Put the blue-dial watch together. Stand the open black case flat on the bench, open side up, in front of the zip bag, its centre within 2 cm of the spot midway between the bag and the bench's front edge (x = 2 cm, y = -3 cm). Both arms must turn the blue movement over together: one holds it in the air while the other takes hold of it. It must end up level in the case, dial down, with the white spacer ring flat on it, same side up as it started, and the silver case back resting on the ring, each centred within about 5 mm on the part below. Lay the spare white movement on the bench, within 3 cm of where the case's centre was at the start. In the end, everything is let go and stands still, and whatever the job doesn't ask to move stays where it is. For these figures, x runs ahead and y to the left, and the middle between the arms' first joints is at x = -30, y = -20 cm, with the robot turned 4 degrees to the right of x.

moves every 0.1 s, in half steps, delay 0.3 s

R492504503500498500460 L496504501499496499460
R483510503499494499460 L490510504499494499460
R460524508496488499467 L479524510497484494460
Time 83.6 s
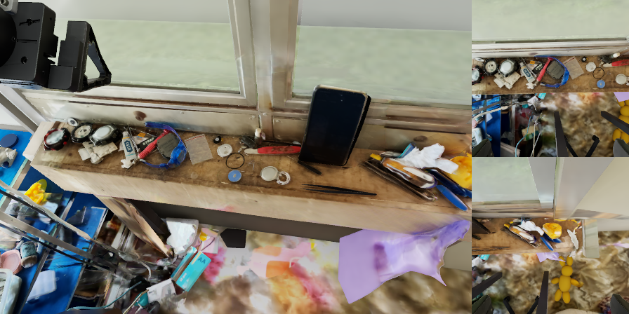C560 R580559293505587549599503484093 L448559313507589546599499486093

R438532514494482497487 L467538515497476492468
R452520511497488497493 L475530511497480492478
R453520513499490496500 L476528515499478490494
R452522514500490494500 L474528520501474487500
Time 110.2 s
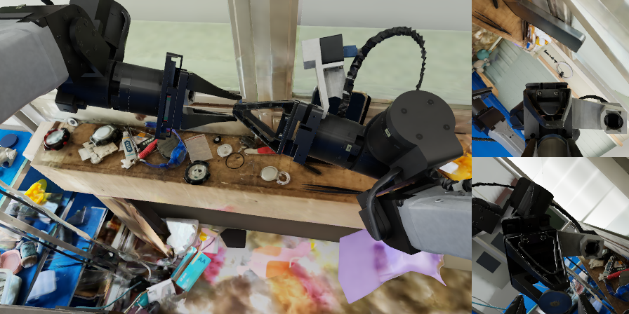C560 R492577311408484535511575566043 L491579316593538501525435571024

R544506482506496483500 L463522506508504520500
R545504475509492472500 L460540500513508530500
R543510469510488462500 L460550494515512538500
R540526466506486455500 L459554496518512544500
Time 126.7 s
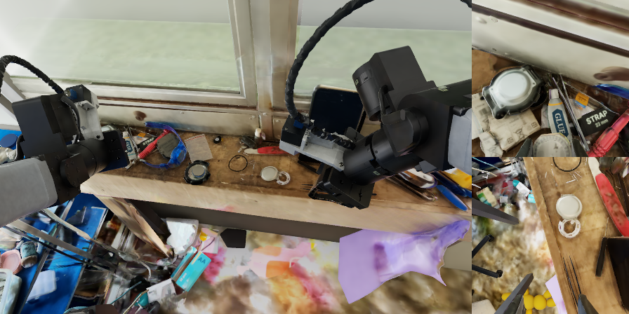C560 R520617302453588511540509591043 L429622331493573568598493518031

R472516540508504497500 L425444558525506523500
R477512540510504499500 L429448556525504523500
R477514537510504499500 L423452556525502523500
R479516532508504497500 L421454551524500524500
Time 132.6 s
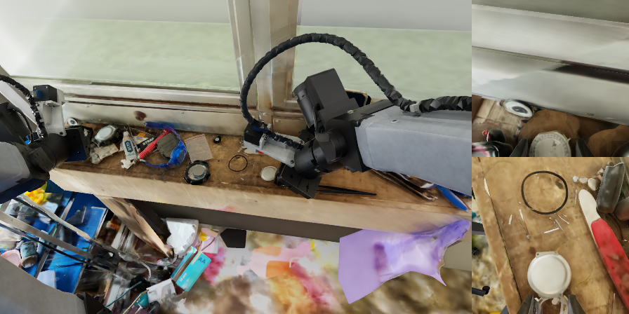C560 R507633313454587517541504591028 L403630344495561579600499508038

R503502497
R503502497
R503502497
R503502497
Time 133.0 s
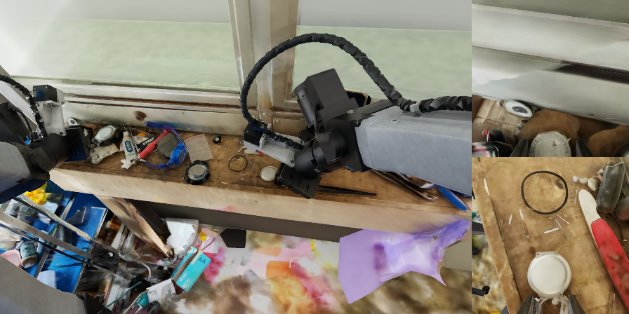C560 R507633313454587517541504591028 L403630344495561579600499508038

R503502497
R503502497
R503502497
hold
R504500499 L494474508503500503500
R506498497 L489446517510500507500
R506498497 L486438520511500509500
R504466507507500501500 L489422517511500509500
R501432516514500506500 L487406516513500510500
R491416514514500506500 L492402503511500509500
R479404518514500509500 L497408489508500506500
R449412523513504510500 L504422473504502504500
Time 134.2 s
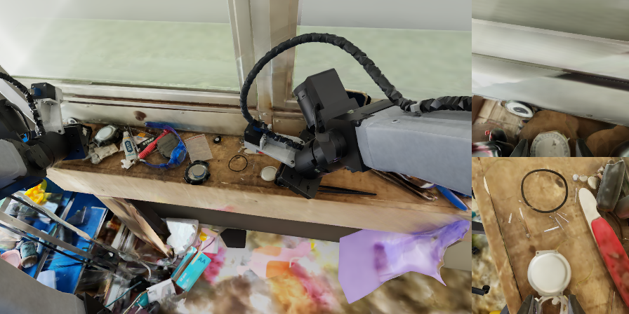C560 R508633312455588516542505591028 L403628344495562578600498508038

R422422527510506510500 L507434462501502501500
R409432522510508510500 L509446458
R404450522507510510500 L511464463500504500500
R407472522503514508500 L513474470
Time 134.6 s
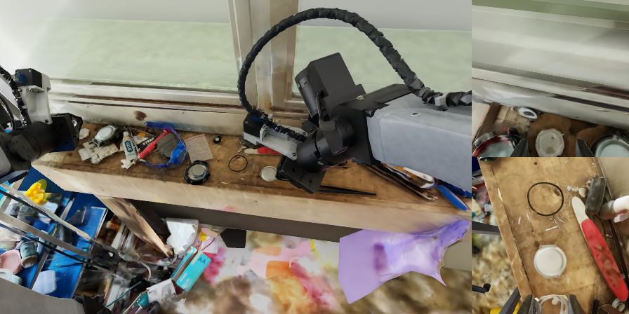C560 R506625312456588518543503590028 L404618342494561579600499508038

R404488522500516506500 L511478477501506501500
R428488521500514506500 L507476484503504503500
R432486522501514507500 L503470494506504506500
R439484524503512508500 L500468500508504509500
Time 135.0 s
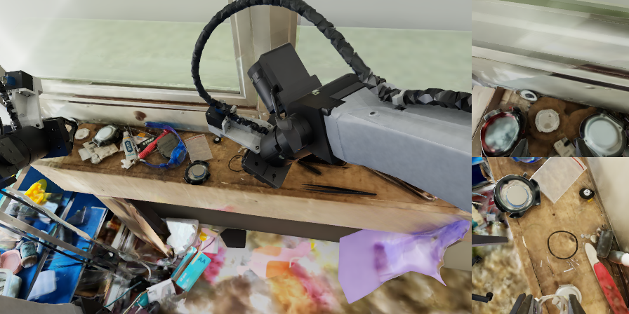C560 R492620313456587520545502589028 L405616337495564577599496510038

R433484527504512507500 L499468501508504509500
R433486521504508507500 L497466503508504509500
R439484518506508508500 L499466504510504510500
R452482520504506510500 L497468506510504507500
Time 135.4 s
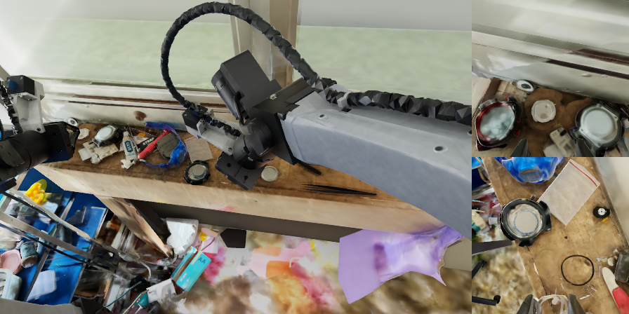C560 R484623313458589520549503587028 L406617335496565576599495510038

R460482520504506510500 L499482504507504504500
R462482521506506508500 L497492503
R459484518506504508500 L497496503
R458486517504502507500 L500498503
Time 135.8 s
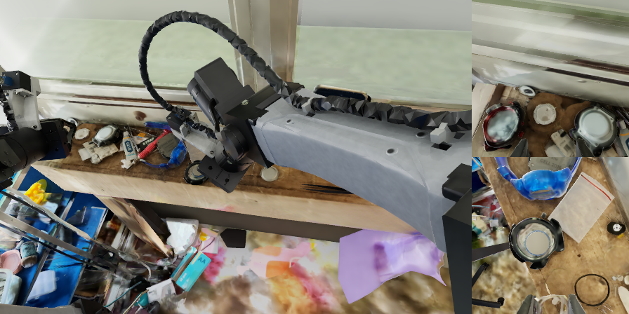C560 R478624313460589520552504586028 L406613335495563578600497508038

R458488517504502507500
R463486517506502508500
R467482515504502510500
R472478517506502511500
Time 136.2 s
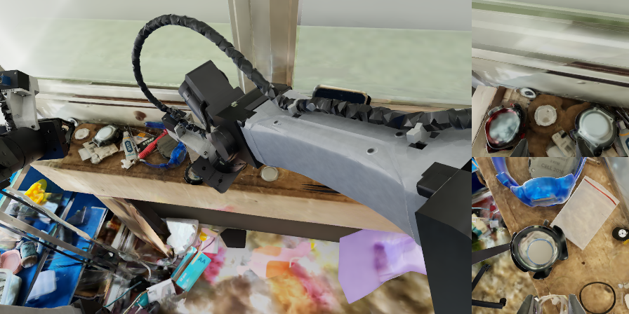C560 R476626313461590520553504585028 L406613335496562578600498507038

R473478518507500510500
R473478518507500510500
R473478518507500510500
R475478517507500510500
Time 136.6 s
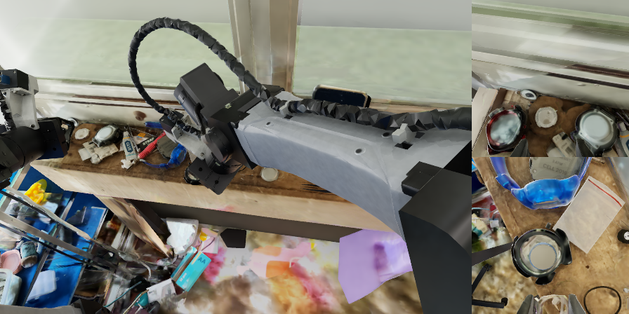C560 R475626313462590520554504584028 L406612335495561579600498507038

R480484511506500508500
R484492507503498506500
R492496503
R494498503
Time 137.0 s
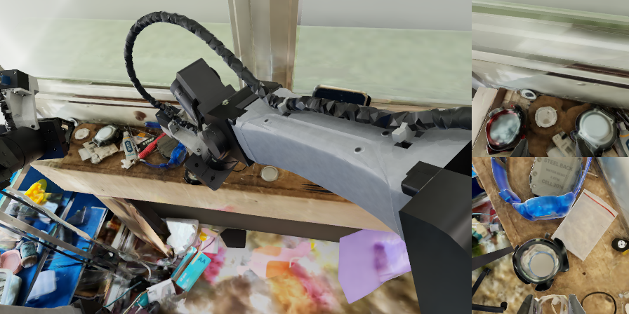C560 R473625315460589522554503584028 L406612335495562579600498507038

R497498500
hold
hold
hold
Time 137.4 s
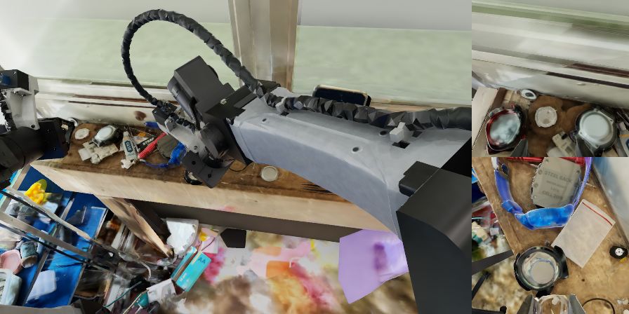C560 R472624316459588523554503584028 L406612335495562579600498507038

hold
hold
R492504503
R480506506
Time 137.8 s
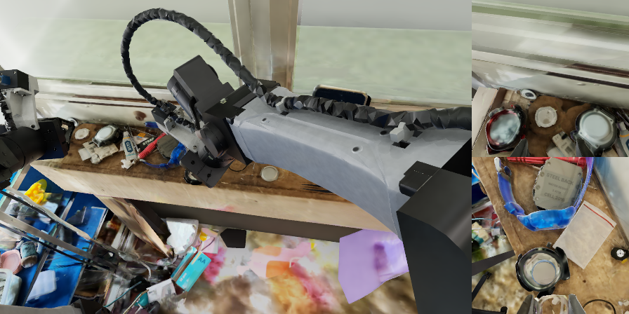C560 R472624315458588523554504584028 L406612335495562579600498507038

R472508508
R470508504
R480506500
R496512496
R506518494497504497500
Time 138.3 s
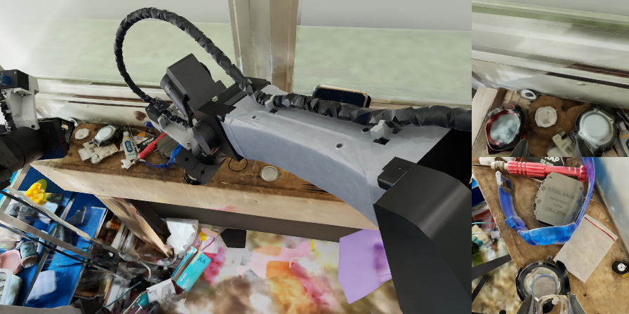C560 R468624318457587523553504585028 L406613335495562579600498507038

R508520494497504497500
R508526494499504496500
R510532493497504494500
R511534492497504494500
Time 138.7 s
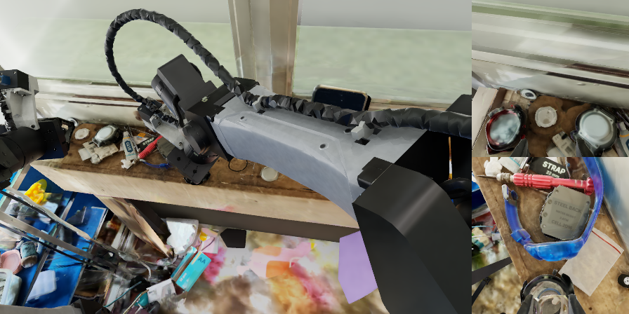C560 R465624318456587523552504585028 L406613335495562579600498507038

R511534492497504494500
R511528492497504494500
R510522493
R510520493
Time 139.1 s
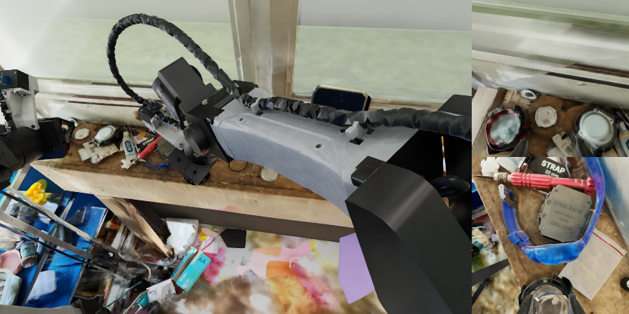C560 R465626318456587523553504585028 L406613335495562579600498507038

R510518493
R510518493
R510516493
R508512494
R504506499
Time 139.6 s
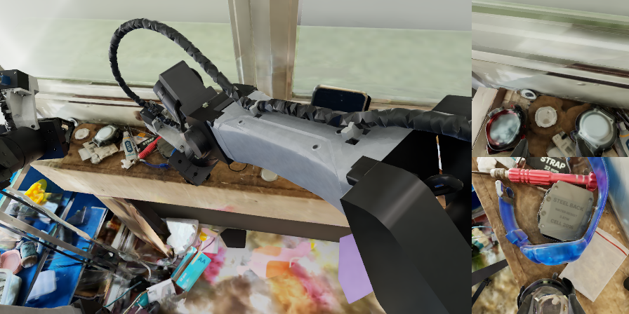C560 R465627318457587523553504585028 L406613335495562579600498507038

hold
hold
hold
hold
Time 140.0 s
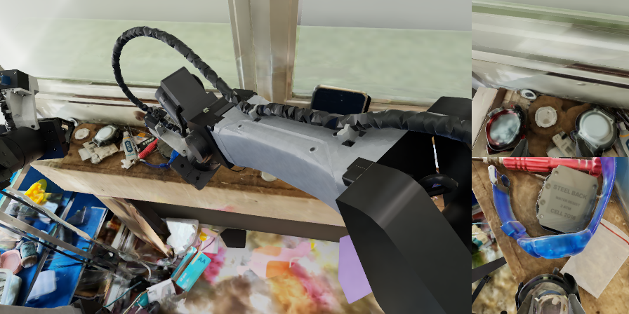C560 R466629317459588523554504584028 L406613335495562579600498507038

R500498500500498500514
R500498500500498500510
R500498500500498500506
hold
hold
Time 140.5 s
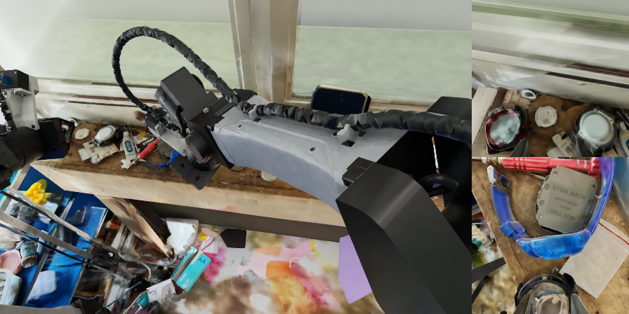C560 R466629317459588523554504584036 L406613335496562579600498507038

hold
R493464507506500506500
R484428516511500511500
R486412514511500511500
R489398514510500510500
R511400509508502509500
R535408502507506507500
R564436496506510506506
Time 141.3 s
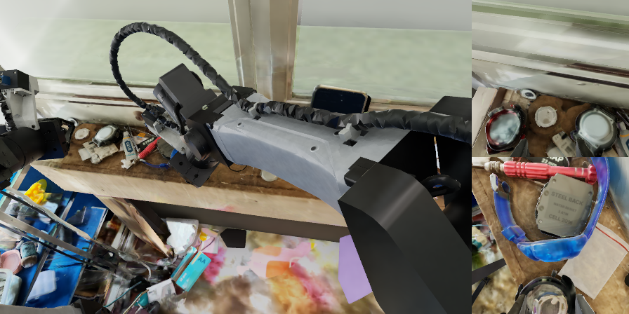C560 R466627318458587524554503584039 L406613335496562579600498507038

R586466493503514503506
R589488499501514501500
R581496507503516503500
R575496510506514506500
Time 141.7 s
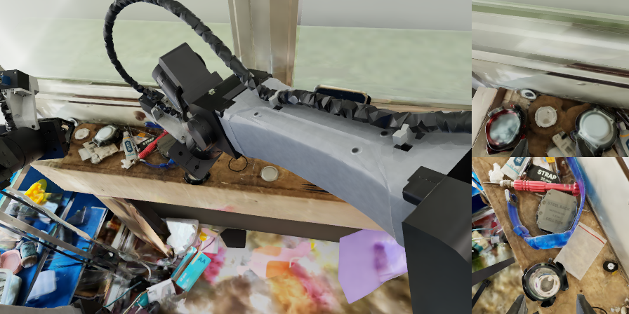C560 R470618317457586526556502583042 L406613335496562579600498507038

R571494511507514507500
R566492513507512507500
R554490514510510507500
R544488513510508507500
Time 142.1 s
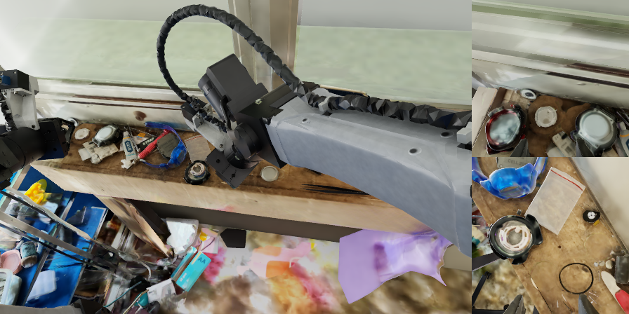C560 R484624315462589526563504578044 L406613335496562579600498507038

R534486511507506507500
R527482513507504507500
R516476513510502507500
R513478507507502507500
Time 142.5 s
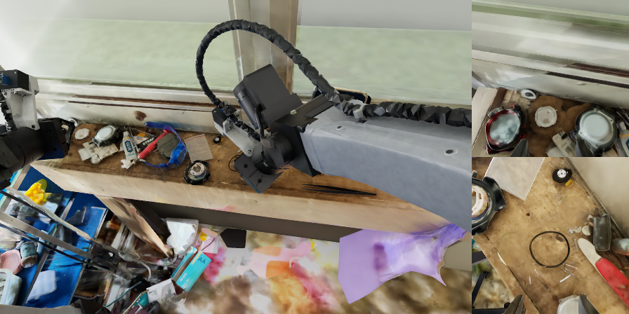C560 R494628315465589528568504574044 L406613335496562579600498507038

R510478504507502507500
R514478506506502506500
R516480504506502506500
R514480506506502506500
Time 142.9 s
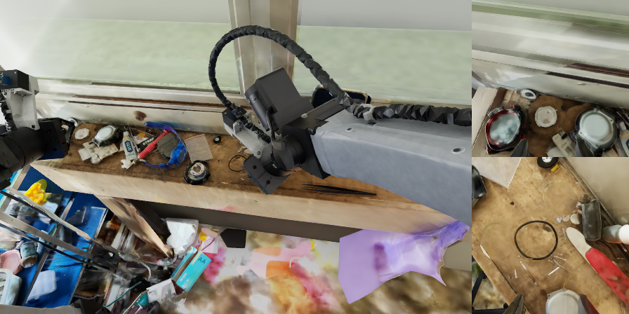C560 R497630316465589529569504572044 L406613335496562579600498507038

R513482504506502506500
R508478506506500506500
R506476506506500506500
R503472508507500507500
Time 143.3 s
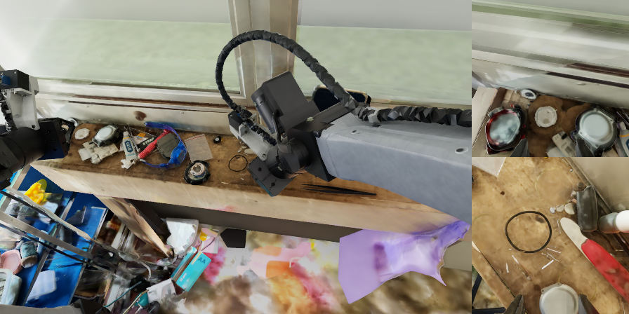C560 R500632315466590528570504571044 L406613335496562579600498507038

R501472507507500507500
R503472506506500506500
R503472506506500506500
R501476507506500506500
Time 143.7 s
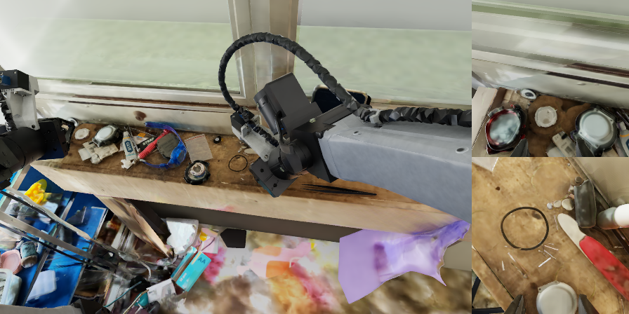C560 R500632315466590528570504571044 L406613335496562579600498507038

R500486503
hold
hold
hold
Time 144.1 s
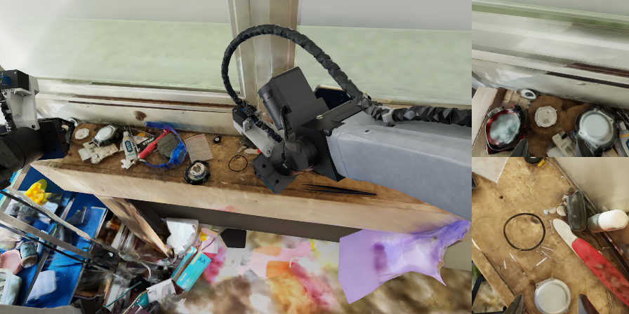C560 R500629316464588531570504571044 L406613335496562579600498507038

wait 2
R504504499
R508508497
R508514497
R506516500
R500510503
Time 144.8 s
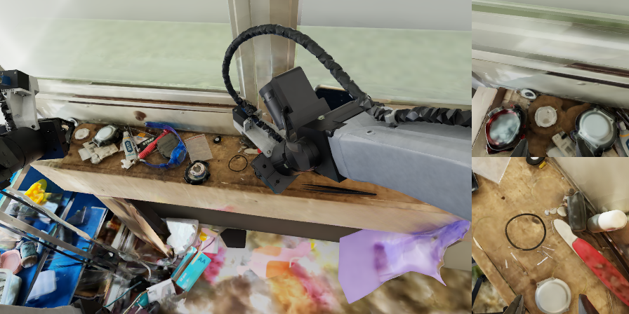C560 R501629316463588531570504572044 L406613335496562579600498507038

R497512503
R497516503
R499522501
R500524500
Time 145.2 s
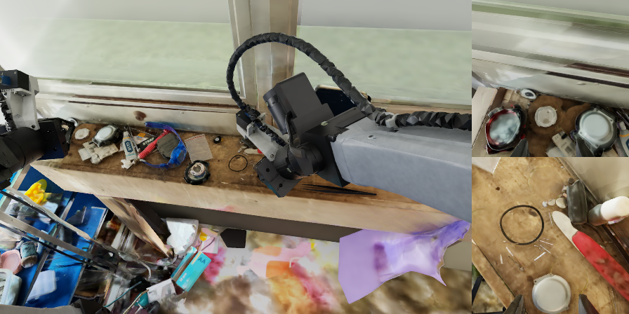C560 R502631315463588531570504571044 L406613335496562579600498507038

R499526501
R499526501
R500526500
R501524499
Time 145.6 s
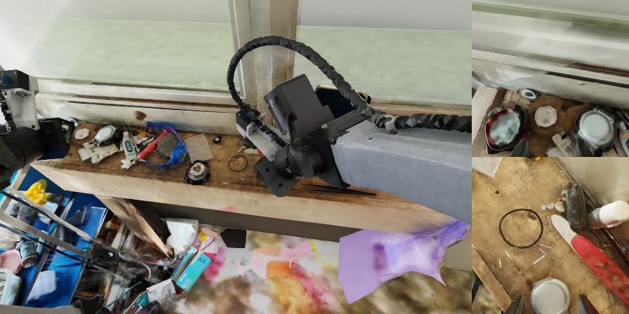C560 R501631316462587532570504571044 L406613335496562579600498507038

R500520497
R500520497
R500522497496500496495
R500518497496500496495
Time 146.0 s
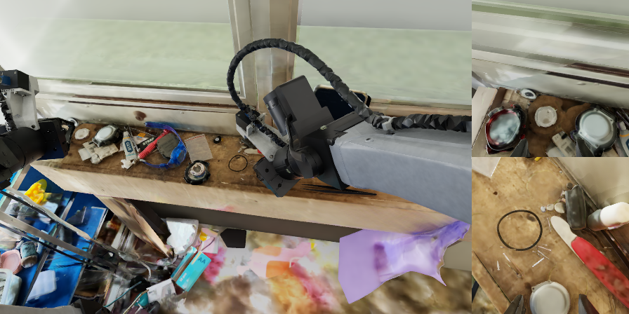C560 R501632316462587533570503572044 L406613335496562579600498507038

R500510500499500499492
R501506499499500499492
R501506499497500497492
R503506497497502497492
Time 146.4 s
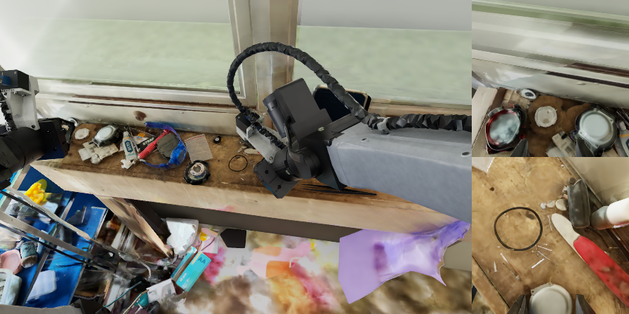C560 R501633316463587531570504572039 L406613335496562579600498507038

R503506497497502497492
R506506497497502497495
R506506497497502497495
R504506496497500497506
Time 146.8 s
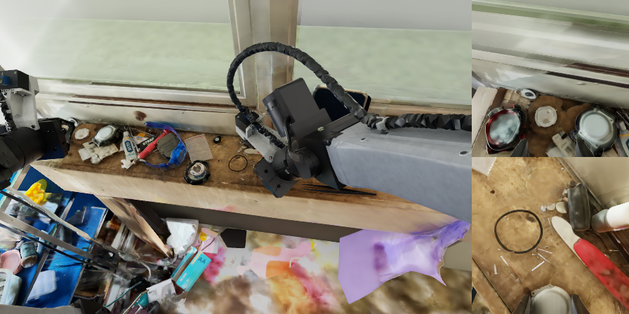C560 R501633316462587532570504572033 L406613335496562579600498507038

R503506494
R504506496
R504506496
R504506496
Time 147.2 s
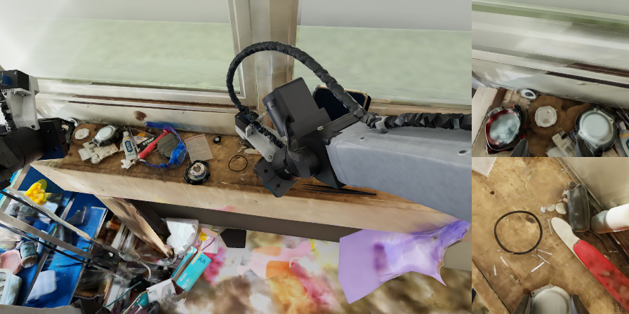C560 R501633317462587532570504572033 L406613335496562579600498507038

R503506494
R503506494
R504504496
R504504496
R503504497
R501504496
R501504496
R503504497
R503504497
R503504497
R501504496
R503504497
R501504499
R503504497
R494470508506500503500
R487438521513500507500
R483422520513500507500
R479406518513502507500
R449390514513502510500
R414372515517500514500
R415378522520500517500
R411396518517502517500
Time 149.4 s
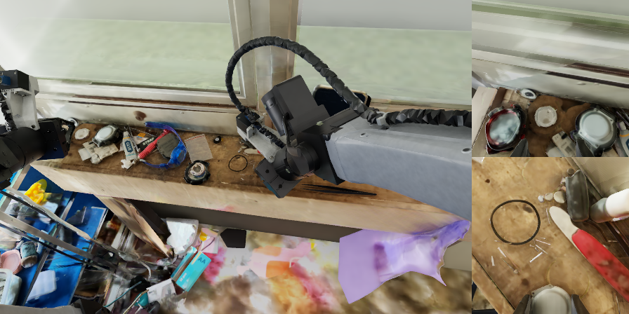C560 R502633315466590528570504571033 L406613335496562579600498507038

R415420514514506514500
R411428515511506514500
R405444515511504514500
R417454515510504513500
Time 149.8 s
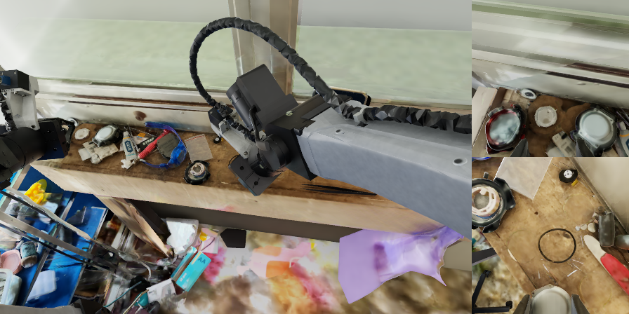C560 R492625313466590528569503573033 L406613335496562579600498507038

R428456518510506513500
R433452521511506514500
R438446522511506517500
R445444524513504518500
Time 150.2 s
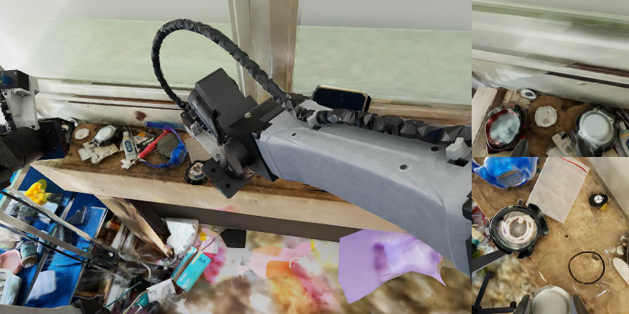C560 R482625312468591527568503573033 L406613335496562579600498507038

R450446524513504518500
R452448523514504517500
R449450523513502516500
R446450522513502516500
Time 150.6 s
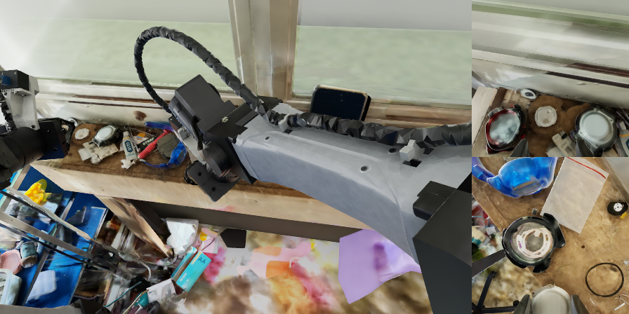C560 R478627311469591526569503572033 L406613335496562579600498507038

R448450524511502517500
R453446524513502518500
R459444524513502518500
R460440525514502520500
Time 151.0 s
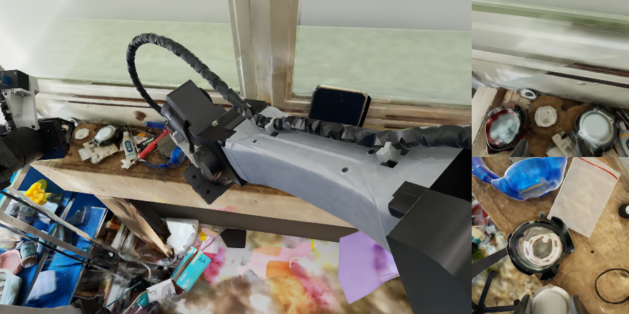C560 R475629310471592525569502572033 L406613335496562579600498507038

R460440525514502520500
R460440525514502520500
R460440525516502518500
R465444524514500517500
R472452520511500514500
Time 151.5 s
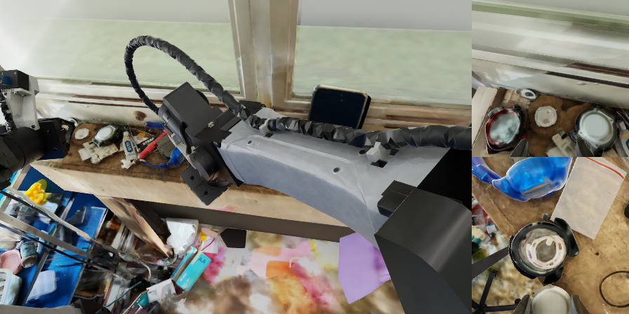C560 R475629310471592525570503572033 L406613335496562579600498507038

R483464514508500511500
R490472507506500508500
R496480504504500504500
R499488501
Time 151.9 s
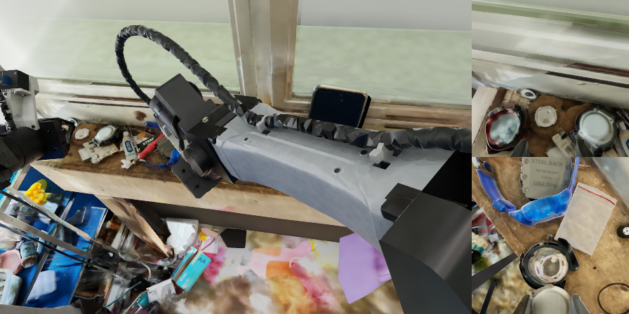C560 R471625313467590529570503571033 L406613335496562579600498507038

hold
hold
hold
hold
